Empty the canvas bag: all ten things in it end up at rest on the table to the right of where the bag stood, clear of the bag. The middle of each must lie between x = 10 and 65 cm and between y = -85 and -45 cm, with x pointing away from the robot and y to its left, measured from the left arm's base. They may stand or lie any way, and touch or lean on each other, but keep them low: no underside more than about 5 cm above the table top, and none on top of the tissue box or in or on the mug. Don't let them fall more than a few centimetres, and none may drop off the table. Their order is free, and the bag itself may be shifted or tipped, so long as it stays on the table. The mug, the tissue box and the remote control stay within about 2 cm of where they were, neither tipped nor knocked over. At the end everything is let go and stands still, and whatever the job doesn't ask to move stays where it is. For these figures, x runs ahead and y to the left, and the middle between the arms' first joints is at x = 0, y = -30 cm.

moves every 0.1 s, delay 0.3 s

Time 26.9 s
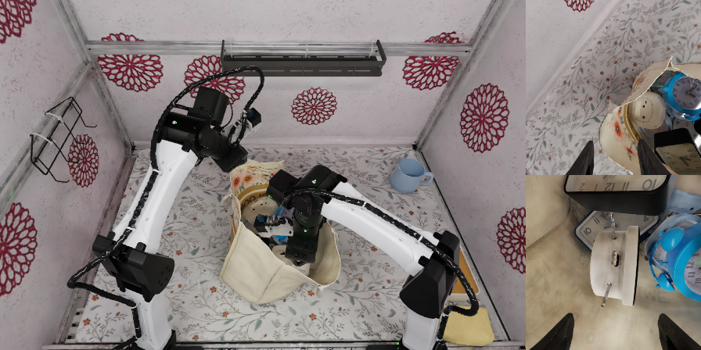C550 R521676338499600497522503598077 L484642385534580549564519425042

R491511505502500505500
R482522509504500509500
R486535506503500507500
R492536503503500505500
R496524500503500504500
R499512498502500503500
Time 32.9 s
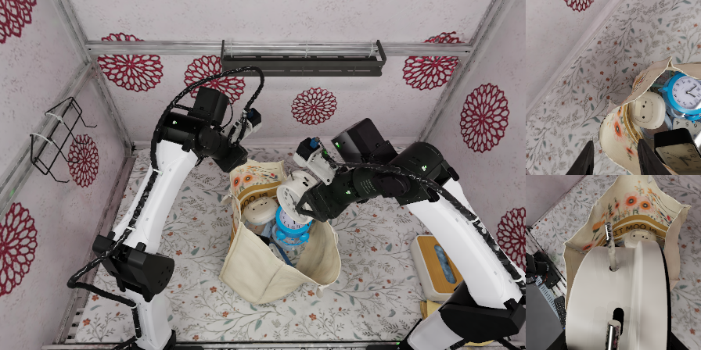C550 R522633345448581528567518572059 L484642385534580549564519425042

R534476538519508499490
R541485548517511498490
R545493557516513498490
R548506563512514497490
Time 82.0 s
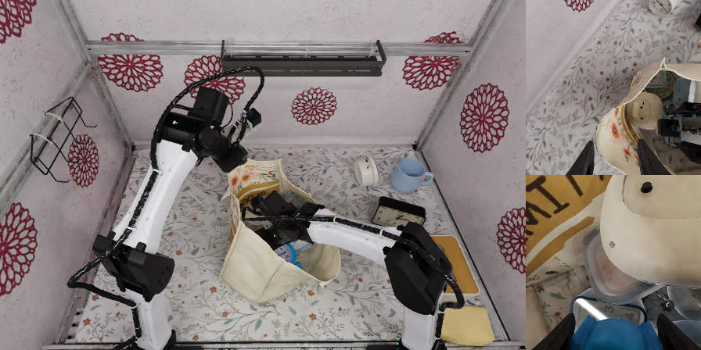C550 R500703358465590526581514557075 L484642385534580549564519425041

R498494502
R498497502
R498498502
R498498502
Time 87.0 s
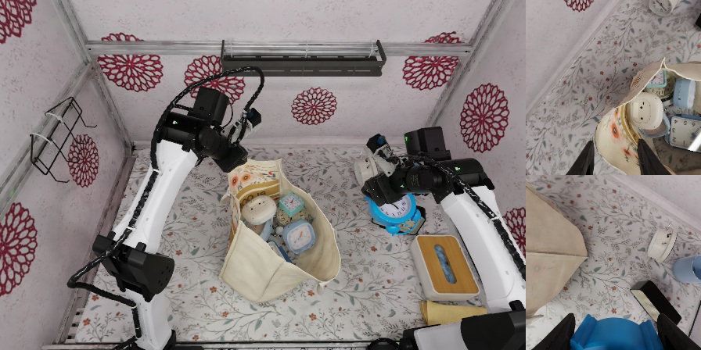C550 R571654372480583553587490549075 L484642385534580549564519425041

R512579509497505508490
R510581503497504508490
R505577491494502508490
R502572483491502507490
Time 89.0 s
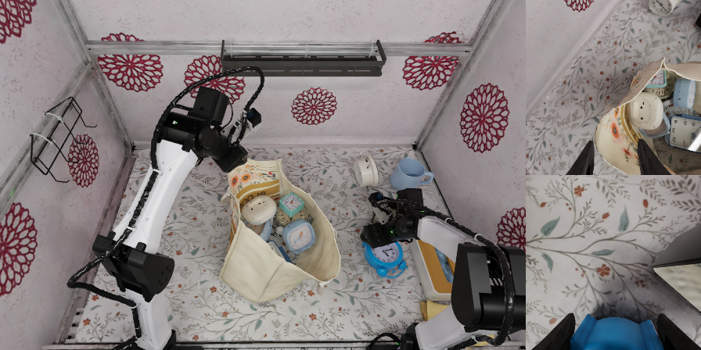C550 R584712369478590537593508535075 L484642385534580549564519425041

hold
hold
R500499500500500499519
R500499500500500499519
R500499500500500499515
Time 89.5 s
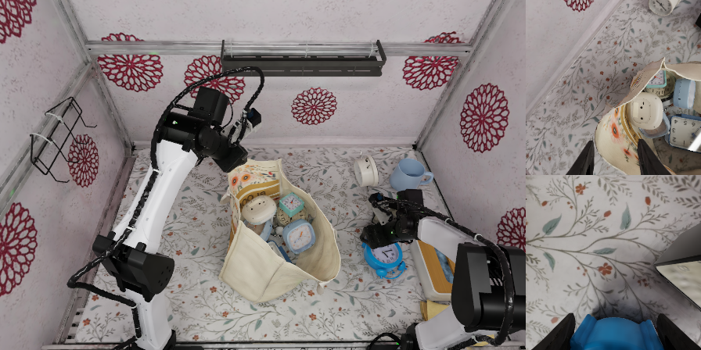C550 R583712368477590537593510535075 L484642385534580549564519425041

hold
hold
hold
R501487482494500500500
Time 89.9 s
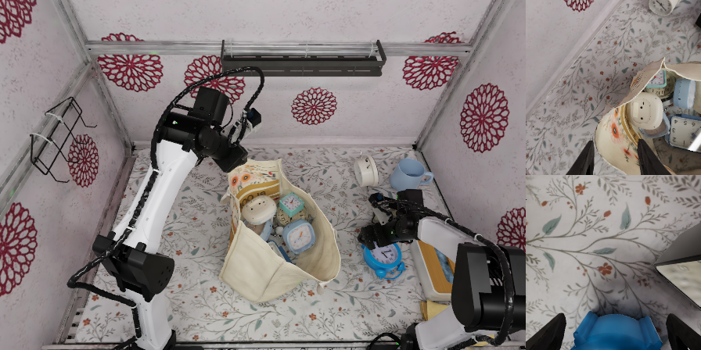C550 R583712368477590537593510535093 L484642385534580549564519425041

R500474463488501500500
R492451456491499499495
R485434459496497499495
R479429460498495499491
R474432460498493499494
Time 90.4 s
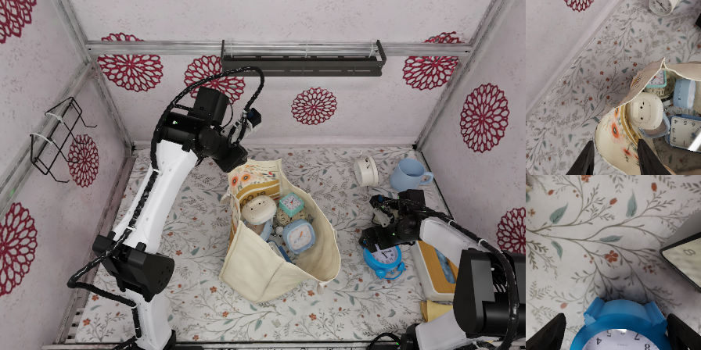C550 R583708363477592532593512534092 L484642385534580549564519425041

R472436459497492499489
R472438458496491499492
R469438460497488499484
R467439461497487500488
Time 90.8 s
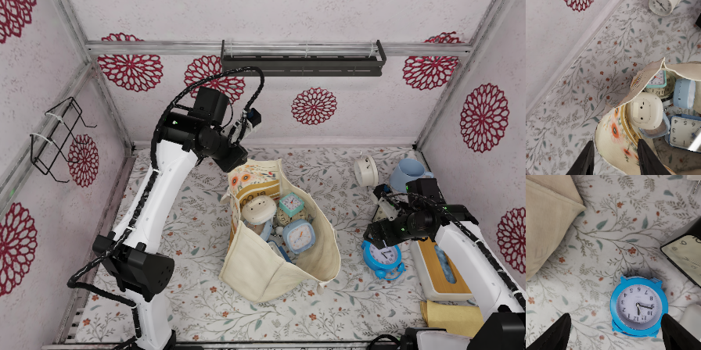C550 R576684355475590537591509540081 L484642385534580549564519425041

R459442465498484501475
R452445470498483502481
R438456480497482504475
R428467488496482506484
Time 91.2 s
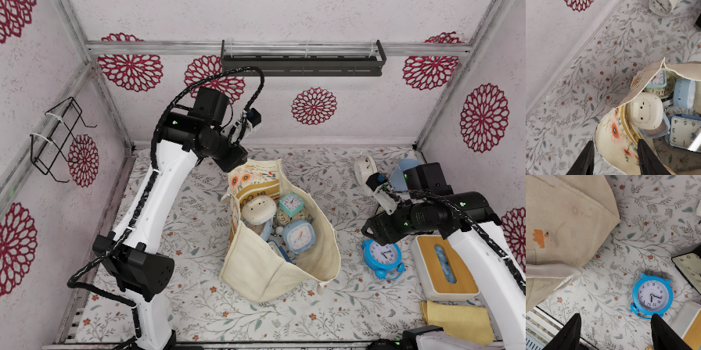C550 R564660347469588537584507554059 L484642385534580549564519425041

R420489498493487507486
R417504505490492508494
R419522513488500510500
R421531520488507512500
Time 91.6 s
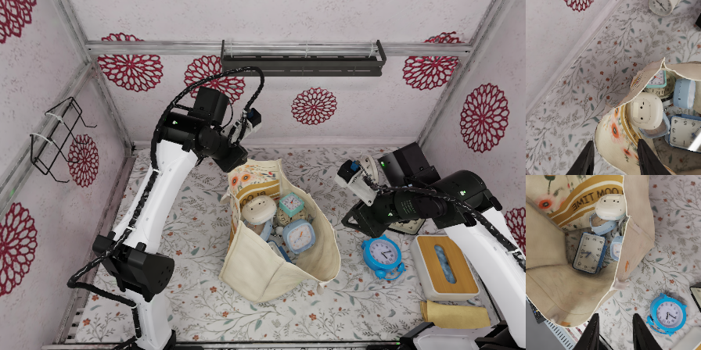C550 R542644342456585530569510572029 L484642385534580549564519425041

R433543519487514512500
R441553517485517511500
R454555514486518510500
R461551514487518509500
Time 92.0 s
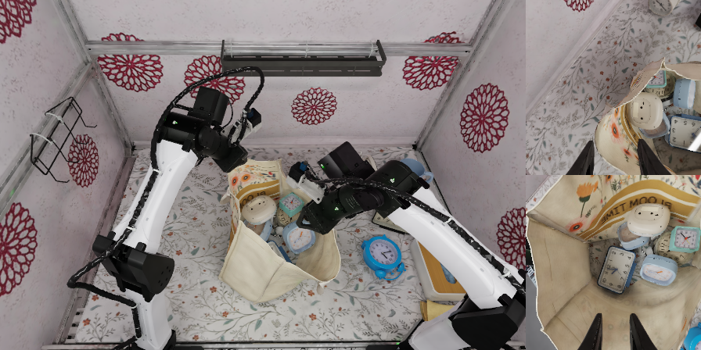C550 R518653344451585517566524571025 L484642385534580549564519425041

R467540514490518510500
R469532515492517511500
R473529516493518510500
R475530516493519509500
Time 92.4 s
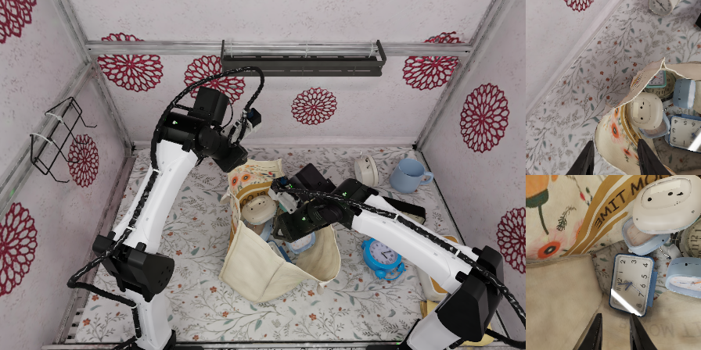C550 R507673347450586512576537554025 L484642385534580549564519425041

R478531515493521508505
R482531515493523507505
R485527515494524507506
R487523517495525507500
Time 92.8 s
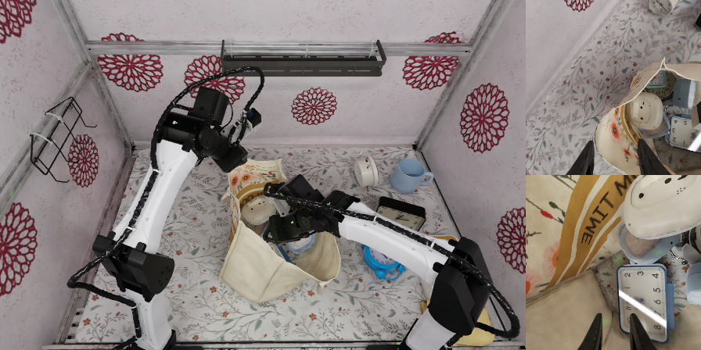C550 R501683350446583514581547535025 L484642385534580549564519425041

R488517518496526507505
R490514519497527507500
R492510520498530508507
R495509521498532508505
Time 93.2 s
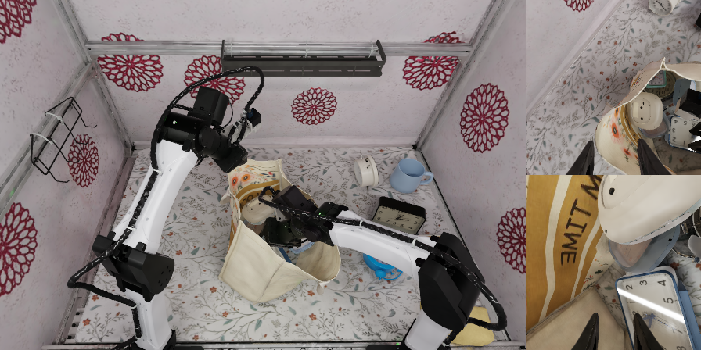C550 R499692353445581520584553512032 L484642385534580549564519425041

R497505522498534510508
R498502523499536511506
R501499522500537513510
R502496521501537514507
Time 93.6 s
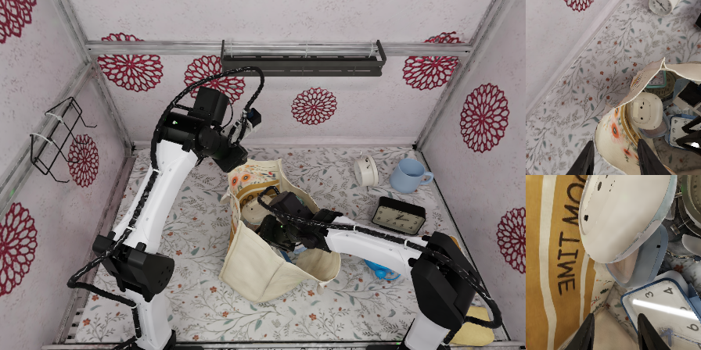C550 R497694356447578532579559486041 L484642385534580549564519425041

R504493520502536515510
R505488519503534516507
R504487515504527514509
R503487510504521511506
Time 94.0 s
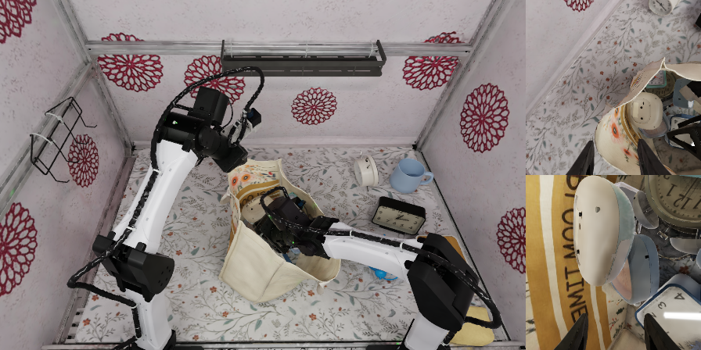C550 R497694361452573548563567461053 L484642385534580549564519425041

R501488506504514507500
R501489504504509504500
R501491504504505503500
R501492503504503502500
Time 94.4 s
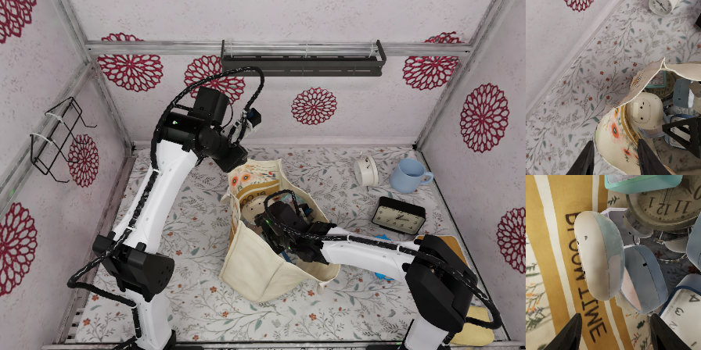C550 R498693364457568559544573448063 L484642385534580549564519425041

R501492503504502501500
R502493502504502500500
R501493502503502500500
R500495501
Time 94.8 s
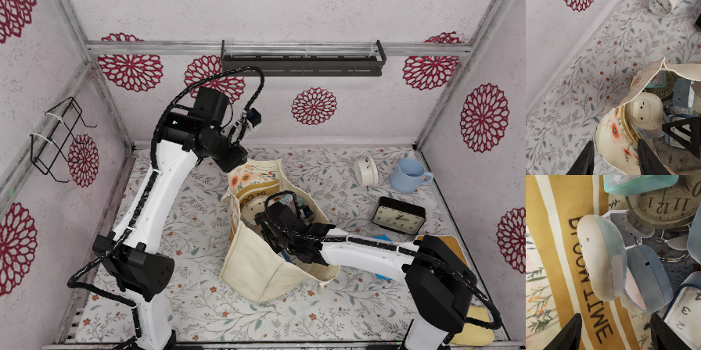C550 R498692364457567561539574446063 L484642385534580549564519425041

R500497500
hold
hold
hold
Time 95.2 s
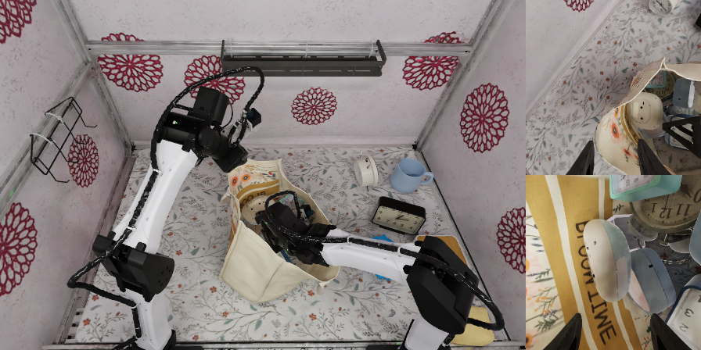C550 R498691365459565564538576447063 L484642385534580549564519425041

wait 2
R487500508505492504500
R475500516510485508500
R475514522507487506500
R479531526502493501500
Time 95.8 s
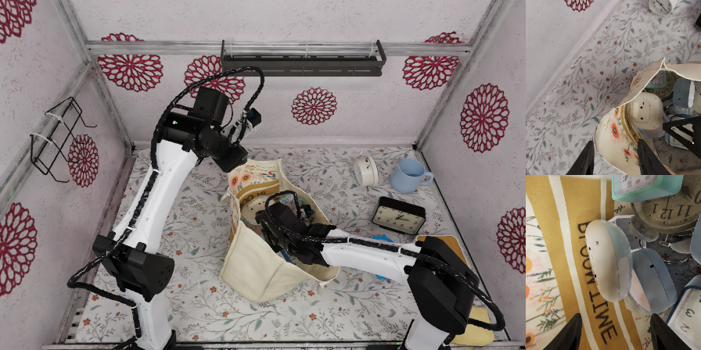C550 R498690365458564564538577448063 L484642385534580549564519425041

R487536523498497497500
R489526518498498497500
R492511512
R496510509
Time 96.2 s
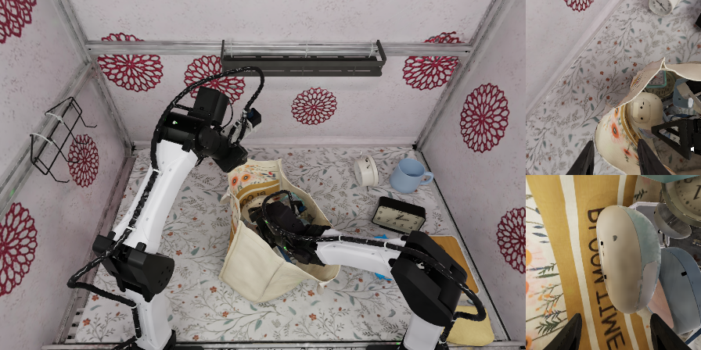C550 R492694369450559564538581455063 L484642385534580549564519425041

R498509507499499499462
R498509507499499499462
R498509507499499499480
R498508508499499499488
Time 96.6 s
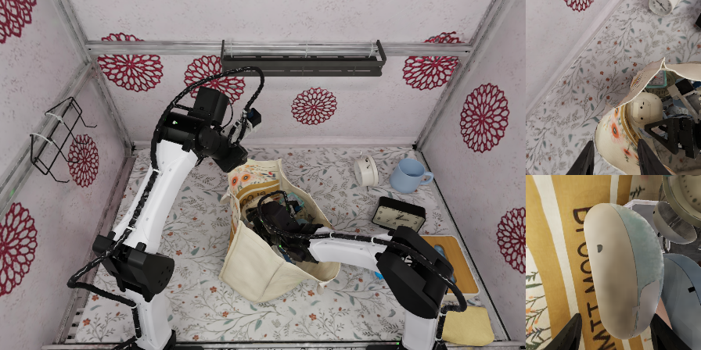C550 R491697371451559563539580455054 L484642385534580549564519425041

R498507507499499499488
R499507506499499499488
R501507502
R502506500
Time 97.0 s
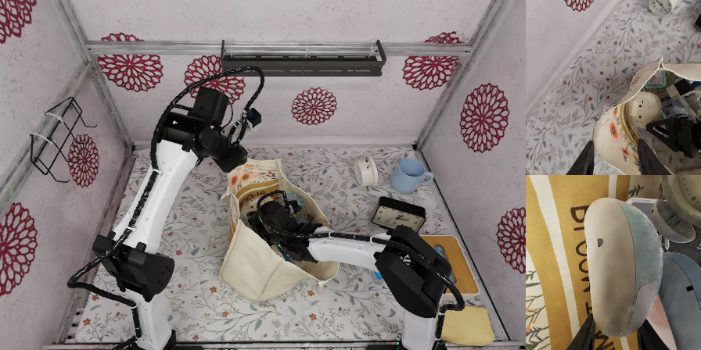C550 R490697372450560563539580455038 L484642385534580549564519425041

R504504493498497498490
R505502487496495497490
R507500481495493495490
R509498476495492494490
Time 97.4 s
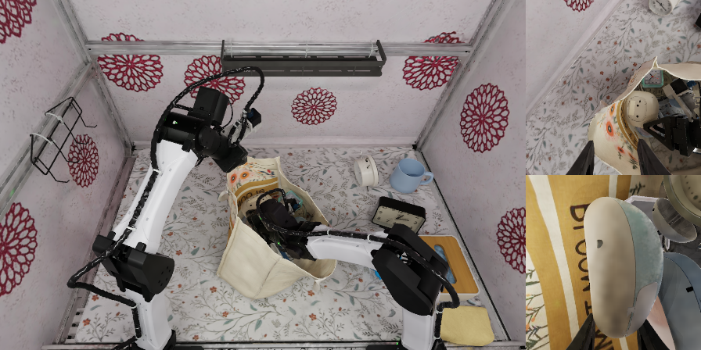C550 R490697373450559563539581456038 L484642385534580549564519425041

R510497472494490493490
R510496468494490493490
R509497472495492495490
R508498478496495496490
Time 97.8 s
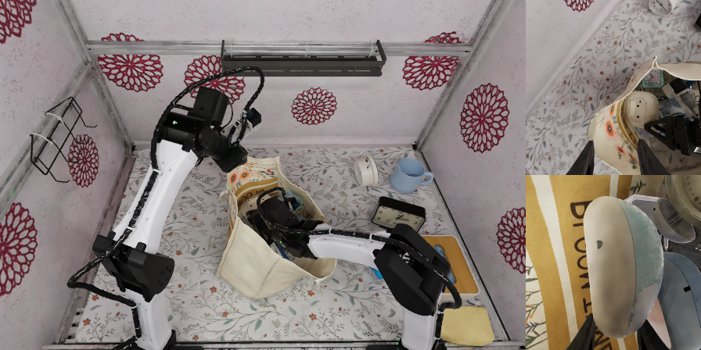C550 R490697372448561560543579457038 L484642385534580549564519425041

R507499482496497497490
R506499483496498498490
R507499484496499498490
R507499484496499498490
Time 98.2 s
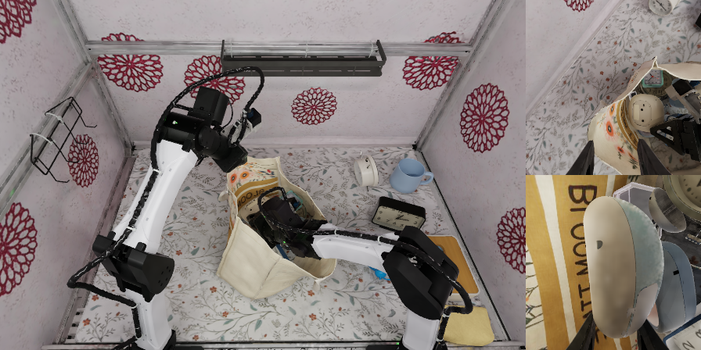C550 R491696369446564555549577458038 L484642385534580549564519425041

R506500487497500498490
R505501492
R502502496
R501503497
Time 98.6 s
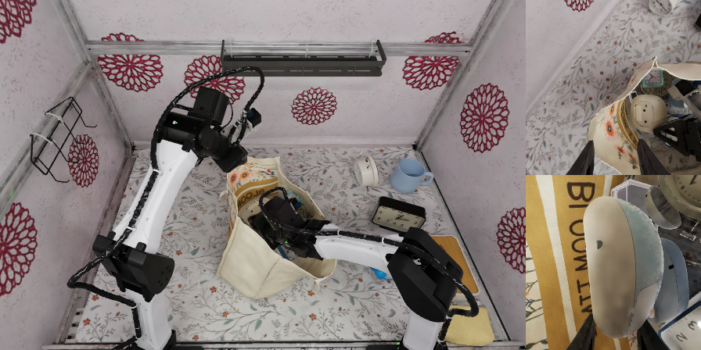C550 R492695367446565553550576458038 L484642385534580549564519425041

R500503497
R500503498
R501503498
R501503499
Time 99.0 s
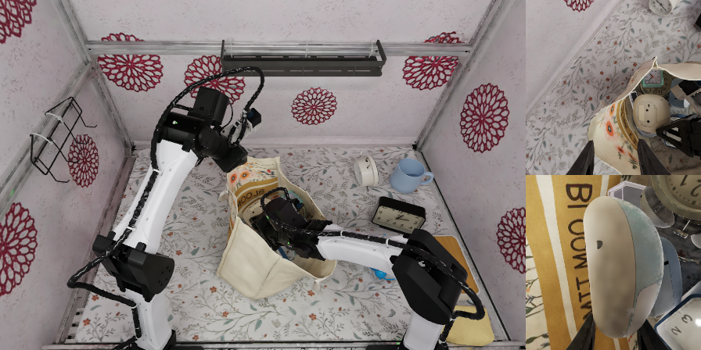C550 R493695366446566553550575457038 L484642385534580549564519425041

R501503499
R500503499
R500503499
R500502499
R500502499
R500502499
R501502499
R500502499
R500502499
R500502499
R506505482501483490490
R511507465502467481490
R516501458504459478490
R518496458505458479490
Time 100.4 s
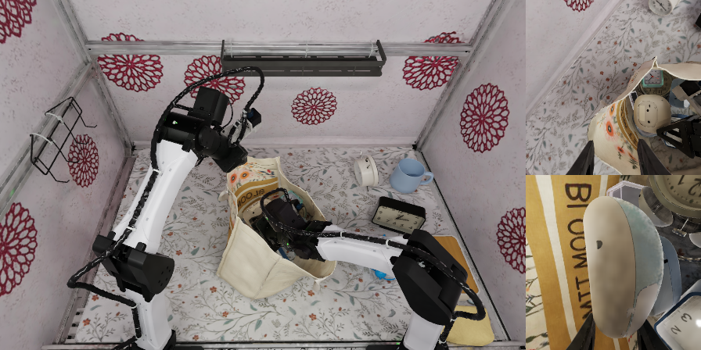C550 R493695365447566553551575458038 L484642385534580549564519425041

R518493467506462482490
R517491475508465485490
R512486484509468488490
R511482491510471490490
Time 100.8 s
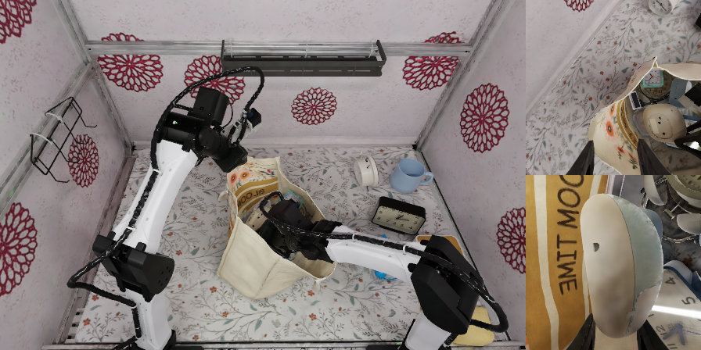C550 R497695353445576535575563480037 L484642385534580549564519425041

R510479498511473491490
R508477504512475492490
R507474508513475492490
R504471512514475493490
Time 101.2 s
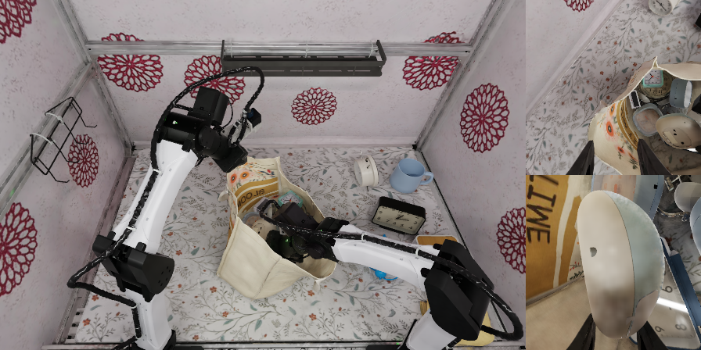C550 R502697344450584519586550505037 L484642385534580549564519425041

R501469517514475494490
R500471519513475493490
R502471519511476492490
R504469517510477492490
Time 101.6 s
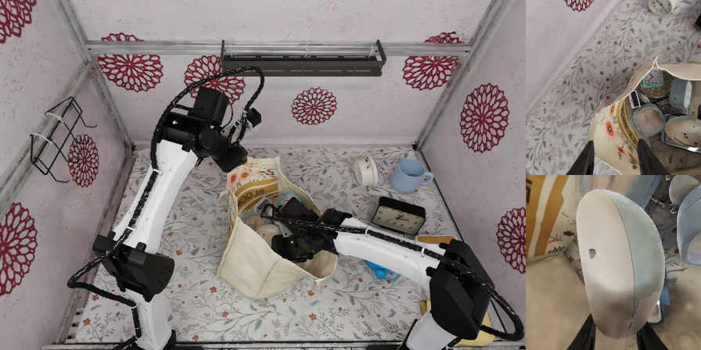C550 R508695341459591510589537526037 L484642385534580549564519425041

R505461517511481494490
R505454517512485497490
R507451514511490498490
R509452512509494498490
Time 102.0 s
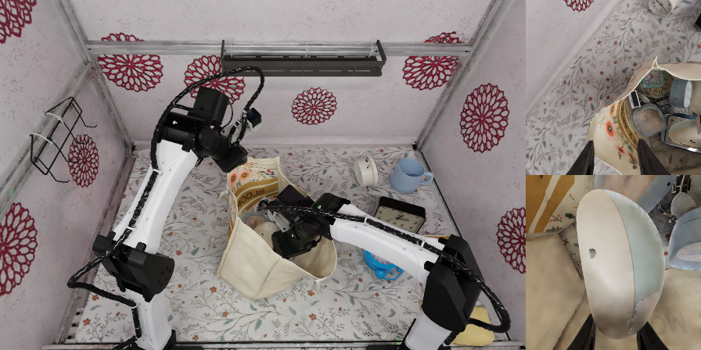C550 R510689342469595504585526546037 L484642385534580549564519425041

R512446508509499499490
R513440506510503500490
R515427505513508507490
R517415503516512513490
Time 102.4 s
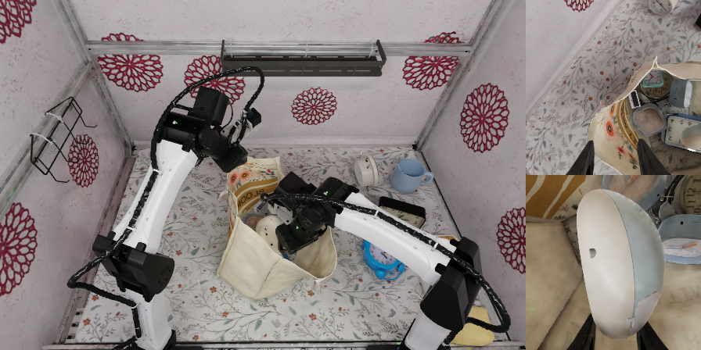C550 R514677341475597505582519554037 L484642385534580549564519425041

R528410499517519520490
R537407495518524525490
R552421491515531528490
R562434490511537529490
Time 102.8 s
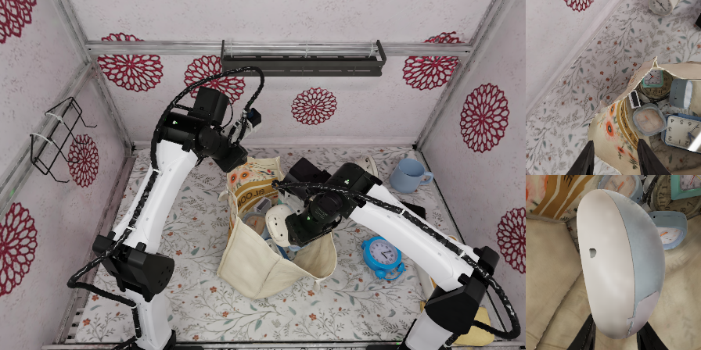C550 R520661339475596512585516549037 L484642385534580549564519425041

R566460493505543526490
R564478497500547524490
R554499504494549520490
R547510509490549518490
